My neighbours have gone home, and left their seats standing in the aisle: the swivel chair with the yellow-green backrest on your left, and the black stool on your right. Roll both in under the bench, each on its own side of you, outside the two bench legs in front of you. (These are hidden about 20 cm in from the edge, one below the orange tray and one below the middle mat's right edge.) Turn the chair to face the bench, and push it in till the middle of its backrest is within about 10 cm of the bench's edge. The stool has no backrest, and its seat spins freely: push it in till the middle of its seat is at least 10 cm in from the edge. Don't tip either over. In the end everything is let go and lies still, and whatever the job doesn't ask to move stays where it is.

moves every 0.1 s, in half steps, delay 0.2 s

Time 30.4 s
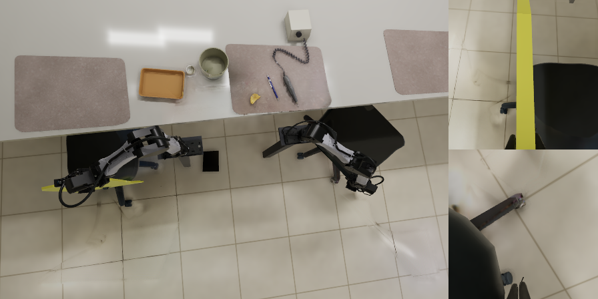C580 R745934270527596502457513411000 L369814263434575493485497599011

R500500500500500500500 L500500500500500500490
R496500498 L500498498
L501498488
R500500504 L506498481
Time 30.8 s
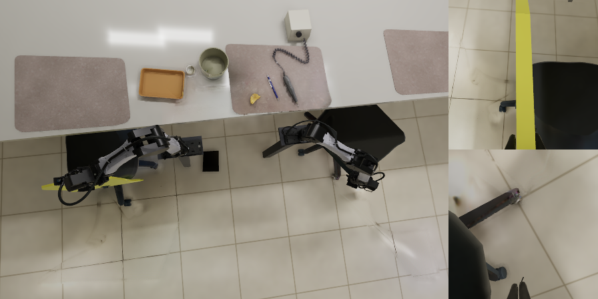C580 R746934274524597503460512409000 L369814264435576493485496599011

L509498473
R502498502 L509498469
R502498502 L510498467
L507498469
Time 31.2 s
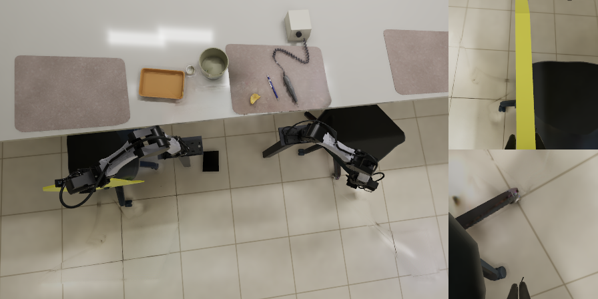C580 R745935274524597503460512409000 L371814262435576494486496599012

L505498468
L503498468
L501498468
L502498466
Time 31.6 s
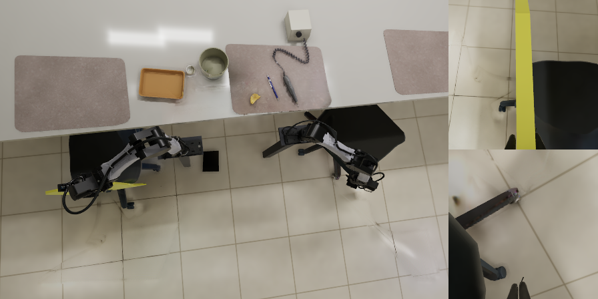C580 R745935274524597503460512409000 L374814258436576494486496599012

L500498466
L495498473
L490498481499502506490
L483496486499502508490
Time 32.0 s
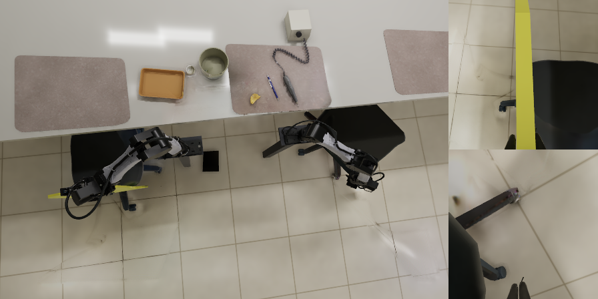C580 R745935274524597503460512409000 L377814254436577494486496599012

L483498490499504506490
L483498492499504506490
R508496515504496498500 L481498490499504506490
R517494528506494497500 L481498490499502506490
R527490545511490493500 L481498490499502506490
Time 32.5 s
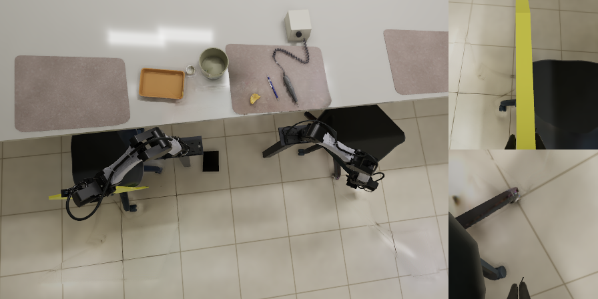C580 R745935274524597503460513409000 L377814253436577494485496599012

R538486562515484490500 L481498490499504506490
R537486582513480495500 L483498490499502506490
R534488598512476499500 L481498490499502506490
R537486603512474497500 L483498490499502506490
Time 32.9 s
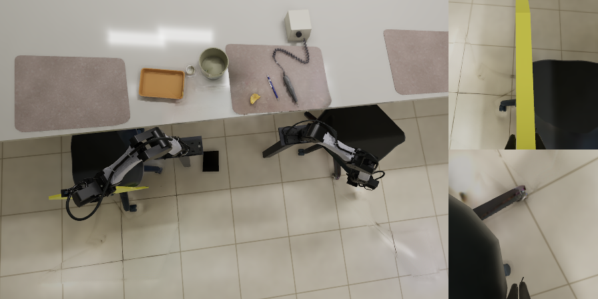C580 R746935277524597506462515409000 L377814253436577494485496599012

R543486625515468496500 L483498490499504506490
R545488644519464496500 L481498490499504506490
R540488635519468496500 L481498490499502506490
R537490639519466496500 L471498505499504506490
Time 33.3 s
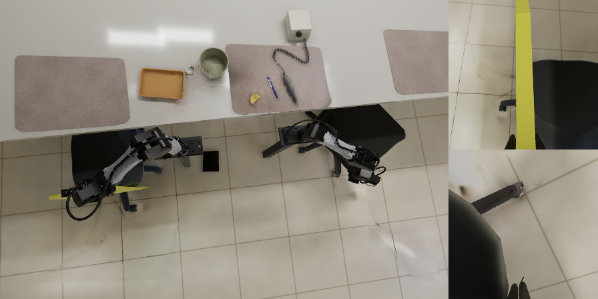C580 R747934283520598505467512406000 L377814253436577494485496599012

R537490641519466494500 L462498520499504506490
R532490618517470494500 L459498524499504506490
R530490616515472494500 L448498537499504506490
R530490616513472493500 L436498555499504506490
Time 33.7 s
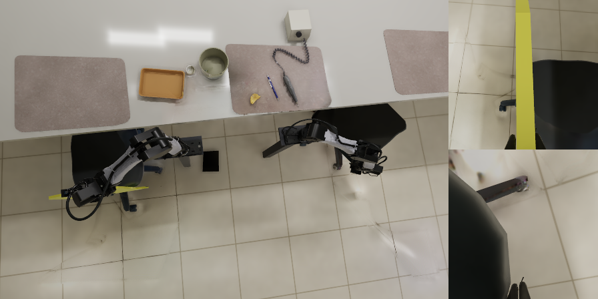C580 R750934299517598510479514403000 L377814253436577493485496599012

R524490599511476493500 L435498559501506506490
R523490603511476493500 L428500571501508508490
R524492611511474491500 L423500576501512508490
R521492601511476491500 L428500567499512508490
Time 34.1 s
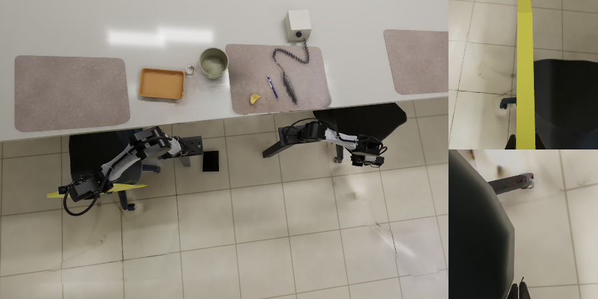C580 R752934311516598514489516402000 L375814257437577491482497598011

R500500500500500500500 L500500500500500500490
R500500500500500500500 L500500500500500500490
R501500494 L500500496
R502500496 L505500488
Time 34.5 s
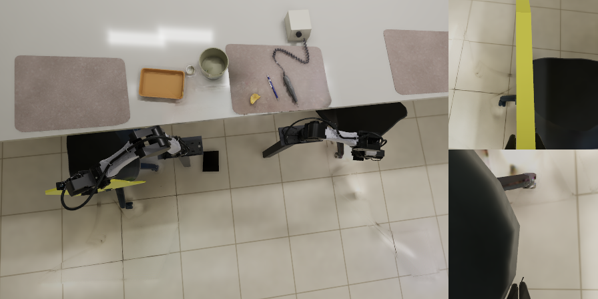C580 R753934319516598515495516401000 L373814260438578491482496598011

L510500481
L515500475
L515500471
L515500471
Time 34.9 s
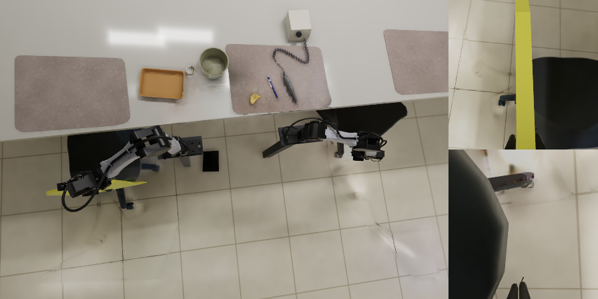C580 R753934318516598515495516401000 L374814259438578492482496598012

L513500471
L511500473
L511500473
L511500475
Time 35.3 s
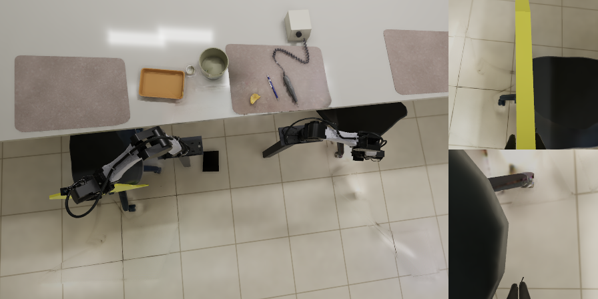C580 R753934318516598515495516401000 L378814254439579492482496598012

L509498471499502506490
L511500469499504506490
L507500477499504506490
L501498476499504508490
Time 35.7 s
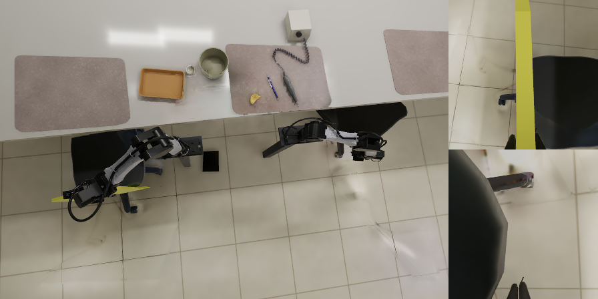C580 R753934318516598515495516401000 L381814252439579492481496598012

L500500480499506506490
L496500485499504506490
L489500493499506506490
L484500500501506506490
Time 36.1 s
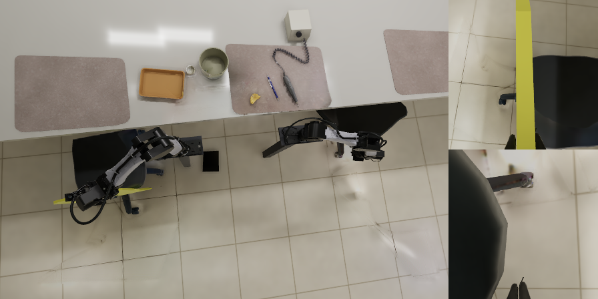C580 R753934318516598515495516401000 L383814249440579491481496598012

L482500502501506506490
L482500502501506506490
R505498511502498498500 L477500506501508506490
R508496523504494496500 L473500509501510506490
R510494539507490495500 L463500510501514506490
R514492556511486493500 L455500509501518506490
R515492580511482493500 L445500508501522508490
R515494604509476491500 L435498507499526508490
